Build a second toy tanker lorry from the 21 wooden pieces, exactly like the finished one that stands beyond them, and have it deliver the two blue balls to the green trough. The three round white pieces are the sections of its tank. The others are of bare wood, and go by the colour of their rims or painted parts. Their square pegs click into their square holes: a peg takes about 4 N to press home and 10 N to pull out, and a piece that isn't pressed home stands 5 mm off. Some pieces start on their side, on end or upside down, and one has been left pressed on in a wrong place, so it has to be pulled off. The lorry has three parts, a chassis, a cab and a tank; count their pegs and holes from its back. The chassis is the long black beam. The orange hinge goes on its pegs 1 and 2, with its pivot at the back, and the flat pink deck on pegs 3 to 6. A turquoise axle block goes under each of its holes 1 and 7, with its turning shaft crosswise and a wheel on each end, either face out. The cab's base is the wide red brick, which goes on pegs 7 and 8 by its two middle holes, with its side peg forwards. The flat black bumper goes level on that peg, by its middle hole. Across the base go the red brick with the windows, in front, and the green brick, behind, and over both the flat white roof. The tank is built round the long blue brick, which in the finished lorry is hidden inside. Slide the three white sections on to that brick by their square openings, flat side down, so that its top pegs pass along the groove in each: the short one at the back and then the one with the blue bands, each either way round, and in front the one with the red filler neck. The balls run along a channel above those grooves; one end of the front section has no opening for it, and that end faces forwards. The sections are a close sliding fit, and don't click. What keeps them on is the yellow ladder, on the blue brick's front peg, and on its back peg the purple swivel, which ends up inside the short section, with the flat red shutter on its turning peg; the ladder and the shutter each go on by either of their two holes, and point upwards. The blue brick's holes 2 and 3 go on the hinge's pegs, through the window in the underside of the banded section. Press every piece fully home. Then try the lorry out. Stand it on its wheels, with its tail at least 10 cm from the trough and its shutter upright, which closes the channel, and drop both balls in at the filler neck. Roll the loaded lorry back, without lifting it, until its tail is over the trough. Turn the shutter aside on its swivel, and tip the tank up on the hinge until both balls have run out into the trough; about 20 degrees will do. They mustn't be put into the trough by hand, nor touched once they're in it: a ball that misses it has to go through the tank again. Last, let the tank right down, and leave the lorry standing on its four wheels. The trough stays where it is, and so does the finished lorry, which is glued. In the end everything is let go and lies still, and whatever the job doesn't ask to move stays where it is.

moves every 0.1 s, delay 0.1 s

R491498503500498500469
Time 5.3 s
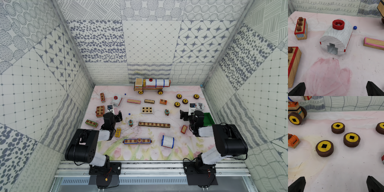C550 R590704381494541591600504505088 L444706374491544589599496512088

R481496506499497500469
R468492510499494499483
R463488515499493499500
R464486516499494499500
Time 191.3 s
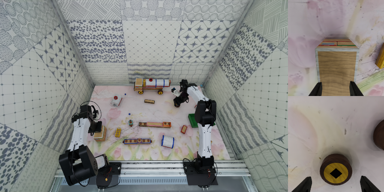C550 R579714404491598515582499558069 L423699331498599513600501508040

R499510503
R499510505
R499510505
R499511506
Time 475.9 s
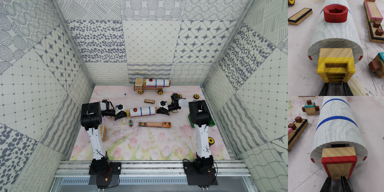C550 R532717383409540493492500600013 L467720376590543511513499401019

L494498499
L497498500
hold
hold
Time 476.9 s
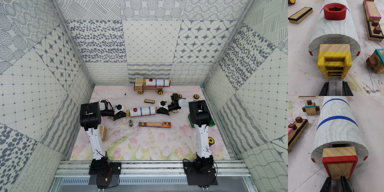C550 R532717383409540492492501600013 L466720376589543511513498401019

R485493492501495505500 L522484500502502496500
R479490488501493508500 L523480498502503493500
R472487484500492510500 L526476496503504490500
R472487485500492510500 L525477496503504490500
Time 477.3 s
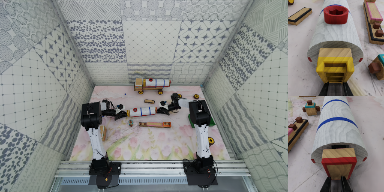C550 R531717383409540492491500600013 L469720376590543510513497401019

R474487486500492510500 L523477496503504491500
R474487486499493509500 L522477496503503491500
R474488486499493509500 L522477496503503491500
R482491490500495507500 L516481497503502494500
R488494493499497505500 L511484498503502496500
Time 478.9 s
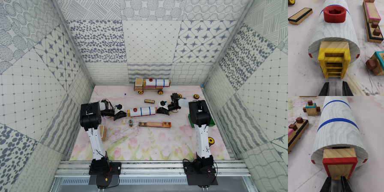C550 R531717383409540492491500600013 L466719376589543511513498401019

L499495501
L499495501
L499495501
L499495501
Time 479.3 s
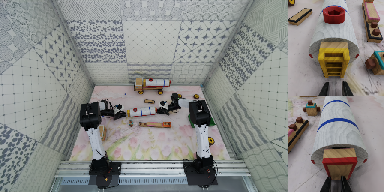C550 R531717383409540492491500600013 L466719376589543511513498401019

L499495501
R500502499 L499495501
R500502499 L499495501
R500502499 L500496501
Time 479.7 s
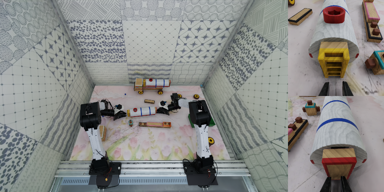C550 R531717383409540492491499600013 L466719376589544511513499401019

R500501499 L500497501
R500501499
hold
hold
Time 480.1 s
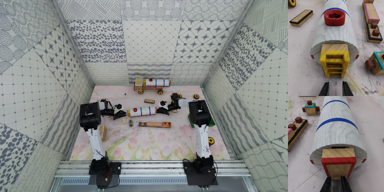C550 R531717383409540492491499600013 L466718376589544511513500401019

hold
R508501500 L494500499
R516500501 L489500498
R518495507 L490500499
R517489514 L494502498
R514482523502499501540 L500504497
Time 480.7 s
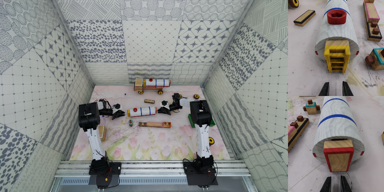C550 R535716384409541493492500600013 L463717376589544513514501401019

R514481525500498501540 L501505497
R514484522497498501539 L501505497
R520485520495500500519 L501505498
R524485517493501500510 L501505498
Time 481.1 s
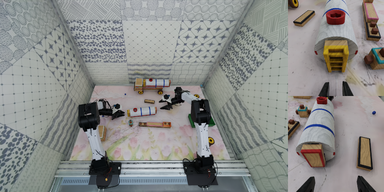C550 R539708395409541495492494600065 L462716376589544512513501401019

R522488512493501501500 L501505499
R522491511492507498500 L501505499
R522494509489513496500 L501505499
R523493513489519494500 L501504499
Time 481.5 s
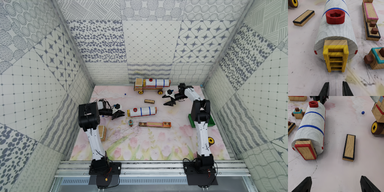C550 R546704401409542498498501600070 L462717376589544512513500401019

R527483522493522492500 L501502499
R530474529497524491500
R532474532498525490500
R533481529496526490500
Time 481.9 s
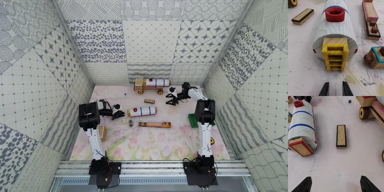C550 R554700406414550513520509598070 L463718376589544512513500401019

R533487528494526490500
R535489527494527490500
R537488527495527490500
R539487525495527489500
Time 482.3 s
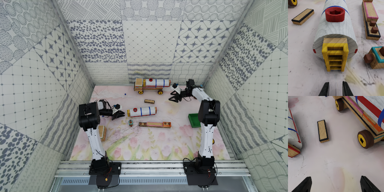C550 R562699412424559528544515588070 L463718376589544512513500401019

R540485525496527489500
R541485524497527489500
R542484524497527489500
R544482525498527488500
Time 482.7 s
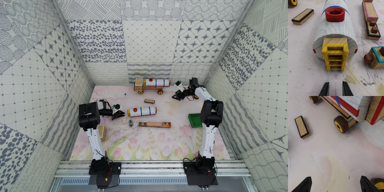C550 R572699417439570538566518573070 L463718376589544512513500401019

R545480525499527488500
R546481523498527488500
R546486520497527489500
R548489518496527489500
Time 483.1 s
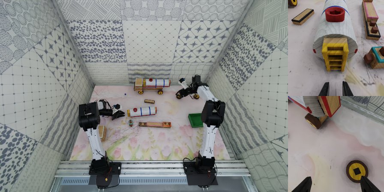C550 R582697422455576547581513557070 L463718376589544512513500401019

R548496516495527489500
R550503514494527488500
R550512511492527489500
R553519509491525490500
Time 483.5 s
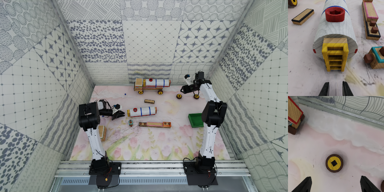C550 R593692427474581553593506535070 L463718376589544512513500401019

R555520508493522491500
R543515505495515493500
R542515503497509495500
R542516504499505496500
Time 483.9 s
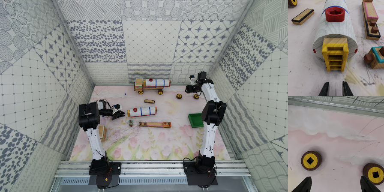C550 R606697429489586550599502517070 L463718376589544512513500401019

R546518505501502496500
R537516505501501496500
R531517505502499497500
R524516506503497497500
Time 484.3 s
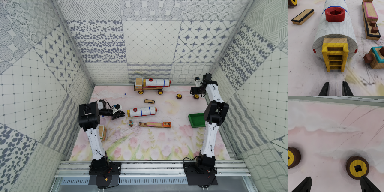C550 R620703427494588548599502510070 L463718376589544512513500401019

R522517507504497497500
R520520506503497498500
R520520504502497498500
R516516506502497498500
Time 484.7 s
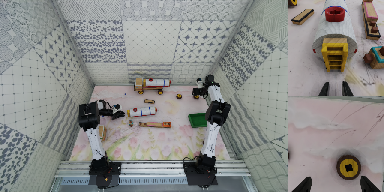C550 R625706427494587549599501511070 L463718376589544512513500401019

R511516506502497498500
R508516506502497498500
R507516506502497498500
R509517505502498498500
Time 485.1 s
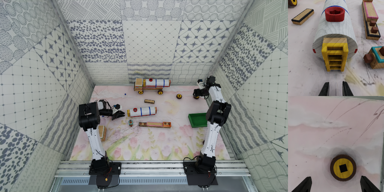C550 R626708427493587549599501512070 L463718376589544512513500401019

R510517505502498498500
R510517505
R509512506502498498500
R508510506502498498500
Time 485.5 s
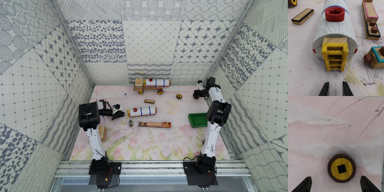C550 R628710427494587549599500512070 L463718376589544512513500401019

R506510506
R506509505
R505510505
R505510505
R505509504
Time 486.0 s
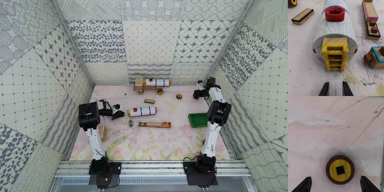C550 R628711427494587550599500513070 L463718376589544512513500401019

R504506502
R502501502
R500497502
R499497502
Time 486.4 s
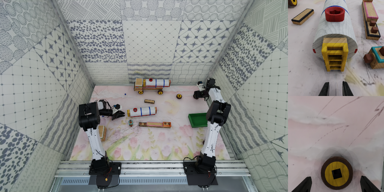C550 R629713428494587550599499514070 L463718376589544512513500401019

R499497501
R499497500
R499497500
R499497500
R499497500
R499498500
R499498500
R499503502
R499507503
R499511504
R499513504500501501500
R499517504
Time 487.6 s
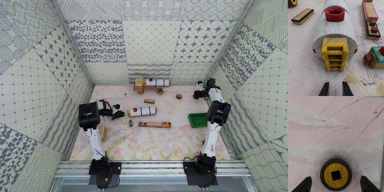C550 R629713428494586551599498514070 L463718376589544512513500401019

R499519503
R499519503
R499516503
R499513503
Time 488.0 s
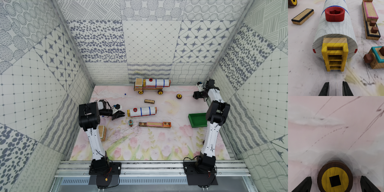C550 R630717429494586550599499514070 L463718376589544512513500401019

R499510502
R499508502
R499508501
R499508501
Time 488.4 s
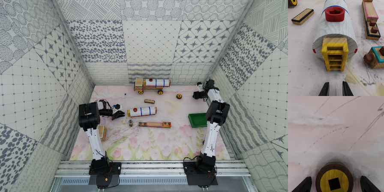C550 R630718429494586550599498514070 L463718376589544512513500401019

R499507501
R499507500
R499504500
hold
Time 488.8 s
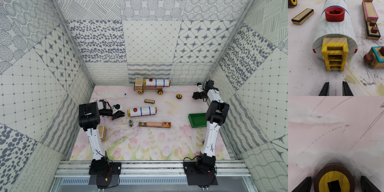C550 R630720429494587550599499513070 L463718376589544512513500401019

hold
hold
hold
R499499500500500499460
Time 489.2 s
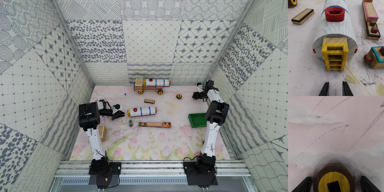C550 R630720430494586550599500513070 L463718376589544512513500401019

R500500500500500499460
R500500500500500500460
R500500500500500500460
R500500500500500500460
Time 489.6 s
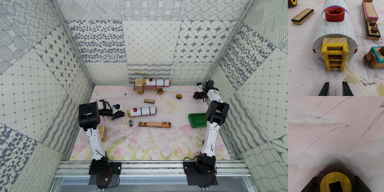C550 R630720430494586550599499513051 L463718376589544512513500401019

R500500500500500500460
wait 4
R500491500501500499490
R500483500503500499490
R494475504502499499490
R489467509
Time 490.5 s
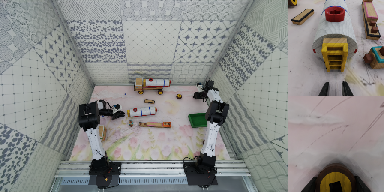C550 R630720430494586550599499513051 L463718376589544512513500401019

R471456513501497499490
R457455515500496499490
R451472504496496500490
R452489494493497501490
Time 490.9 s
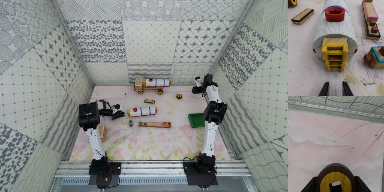C550 R620704436493583556598497517051 L463718376589544512513500401019

R460498487491499501490
R477496489493501500490
R478489489496501500490
R476483490498501499490
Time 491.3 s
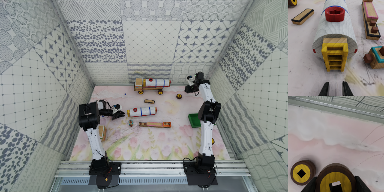C550 R604704435488586549597501523051 L463718376589544512513500401019

R468479489498500499490
R473473492
R469466492502499498490
R470465488503500498490
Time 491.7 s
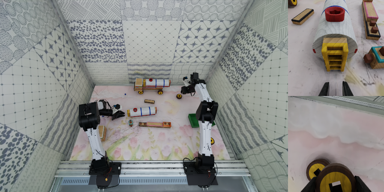C550 R593705433487588545597502525051 L463718376589544512513500401019

R467467485502500498490
R478470490503501498490
R475470493504500499490
R473473490504500499490
